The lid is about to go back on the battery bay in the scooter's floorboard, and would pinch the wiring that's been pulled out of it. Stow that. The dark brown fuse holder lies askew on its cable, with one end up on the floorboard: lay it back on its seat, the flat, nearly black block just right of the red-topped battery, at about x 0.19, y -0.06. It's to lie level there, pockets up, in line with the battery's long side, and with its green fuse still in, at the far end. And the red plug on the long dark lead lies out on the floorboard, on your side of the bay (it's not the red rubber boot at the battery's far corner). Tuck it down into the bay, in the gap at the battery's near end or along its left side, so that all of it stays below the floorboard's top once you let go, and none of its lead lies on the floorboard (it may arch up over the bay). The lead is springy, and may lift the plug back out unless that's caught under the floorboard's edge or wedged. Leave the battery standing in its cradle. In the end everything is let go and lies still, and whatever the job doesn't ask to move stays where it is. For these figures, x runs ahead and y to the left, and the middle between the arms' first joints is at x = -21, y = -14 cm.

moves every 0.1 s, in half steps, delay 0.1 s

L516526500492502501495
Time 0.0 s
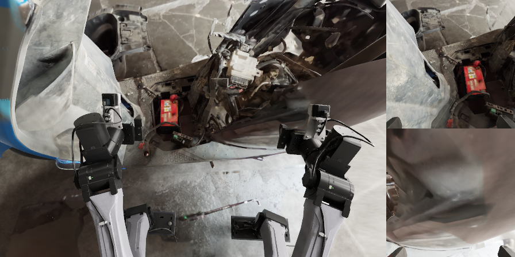C566 R579653318505554584600502493092 L451655329502554584600503496092

L530552498482506502495
L540572497476508503500
L540582495472506502495
L537586491470502502495
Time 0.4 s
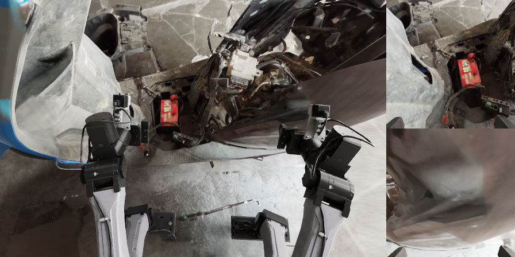C566 R579653318505554584600502493092 L456662329506560580599504490087

L535586491470500504500
L535586491470500504494
L533586490470500504495
L533582490470500504500
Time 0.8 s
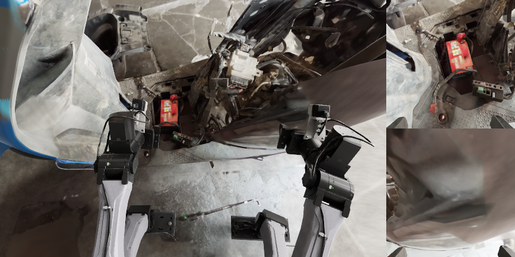C566 R579653318505554584600502493092 L464675328509571570599504484080

L533582492470500504495
L535582491470500504495
L535582491470500506500
L535580491472500506494
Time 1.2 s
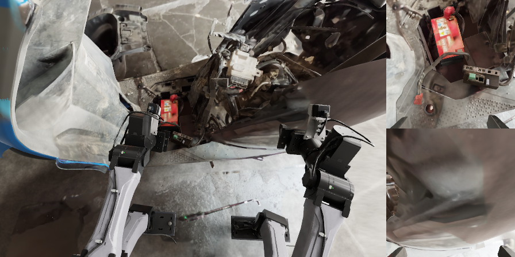C566 R579653318505554584600502493092 L471688327510582557598503479074

L536576495474500505494
L534570498478500503500
L523548503486498502500
L519538504490498501495
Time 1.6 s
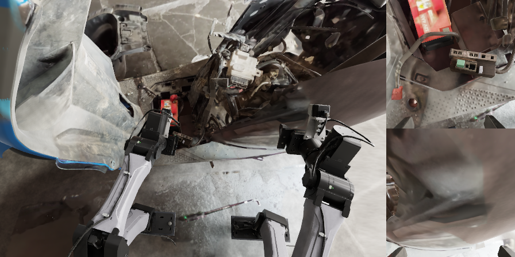C566 R579653318505554584600502493092 L477701324510590543597502474069

L519532506492498501495
L521536503490500501500
L518534502490500503500
L514528502492500503500
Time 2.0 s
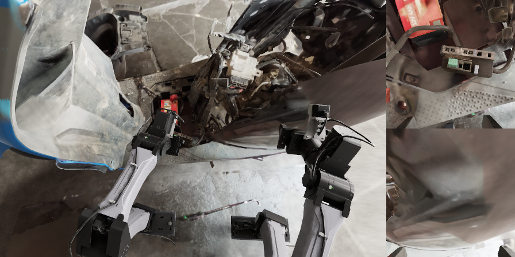C566 R579653318505554584600502493092 L480706325510592537596501473065

L512524500
L508520501496498501500
L508520501494498501500
L508522501494498501500
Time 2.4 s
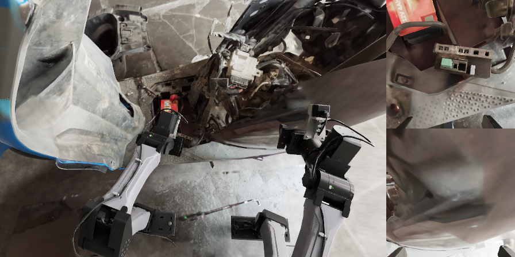C566 R579653318505554584600502493092 L482709325510593534596500472065

L510520501494500501500
L508512501
L506508499
L506506499
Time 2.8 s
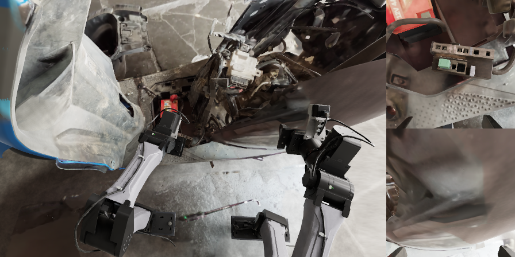C566 R579653318505554584600502493092 L483711325509594532596500472065

L506506499
L504506498
L504506499
L502506498
L502504498
hold
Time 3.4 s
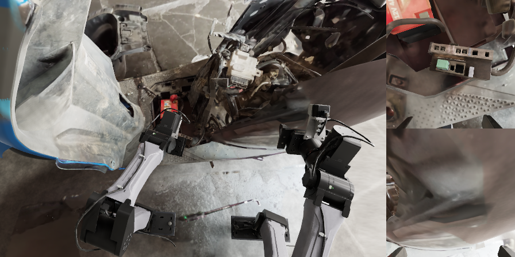C566 R579653318505554584600502493092 L483711325509594532596500472065

hold
hold
hold
L504502503496484502500
L509500511495466505500
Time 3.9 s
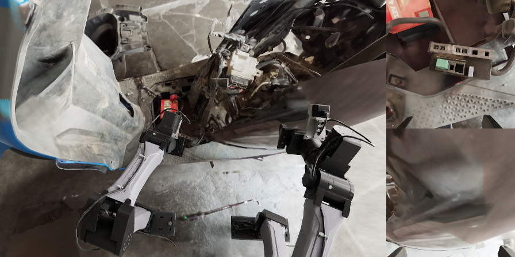C566 R579653318505554584600502493092 L484712325509594532596500473065

L510498517493452507500
L509484525497444506500
L503476526497440508500
L500478518495438509500
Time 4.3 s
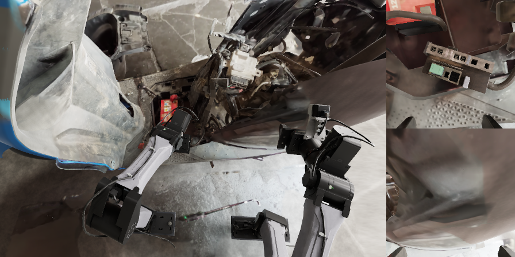C566 R579653318505554584600502493092 L488714327502596529600500491065

L498484512491438511500
L495486509489436511500
L493486507487436512500
L493484505487436512500
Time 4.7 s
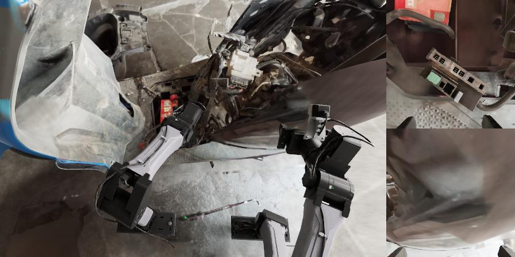C566 R579653318505554584600502493092 L491714331493597525598502519065

L492484503488438514500
L494484499488438514500
L492486497486438516500
L489486495486440516500
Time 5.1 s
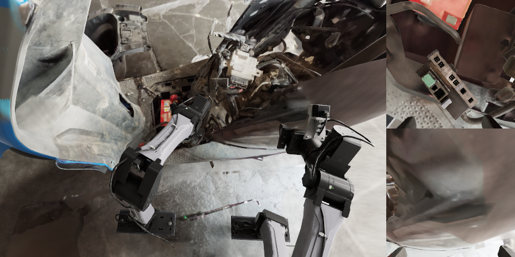C566 R579653318505554584600502493092 L494713335486597518588504547065

L489486495484440516500
L489484491484440516500
L489484489482444516500
L486484484482446516500
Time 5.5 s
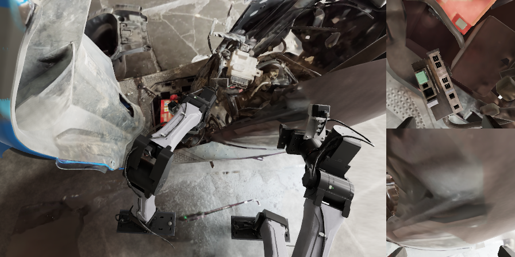C566 R579653318505554584600502493092 L496714340480598509571508570065

L485486478482456516500
L485486476480456515495
L487486477480456515495
L489486477479460513500
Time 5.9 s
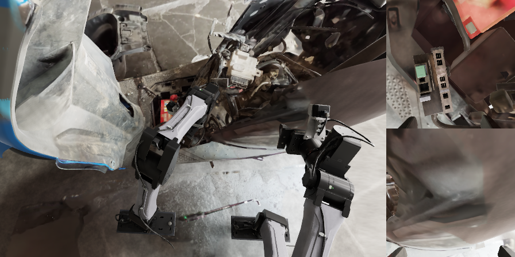C566 R579653318505554584600502493092 L498714342476597502554512583061

L482486472481472510500
L478486467481482510500
L478484467483490508500
L480484472485494508500
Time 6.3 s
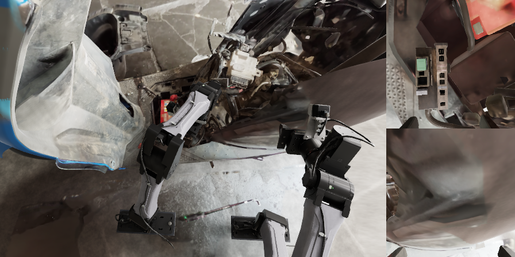C566 R579653318505554584600502493092 L498714342475597497543514589060

L483486474485496508500
L481486474485498508500
L483488474485498508500
L483492476487498506500
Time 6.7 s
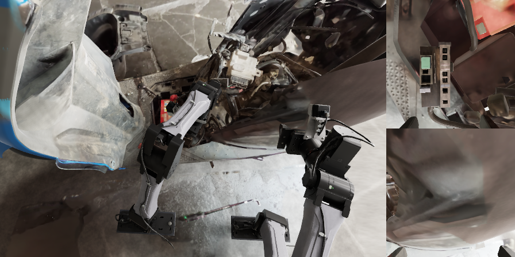C566 R579653318505554584600502493092 L498713342475597495542516589060

L485494480489500505500
L490496485492500503500
L493498493
hold
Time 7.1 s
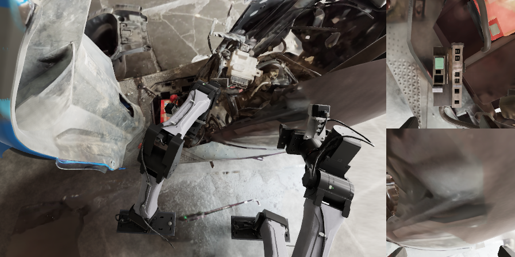C566 R579653318505554584600502493092 L496712339472596490541521589060

hold
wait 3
L498520498500500500500
L491542495498498498500
L487560492
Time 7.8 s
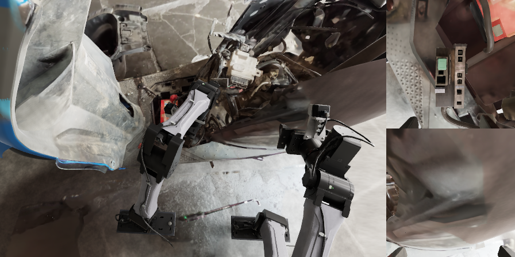C566 R579653318505554584600502493092 L496712338472595489541522589060

L487568494
L494554503
L501546508507502495500
L501540510507502495500
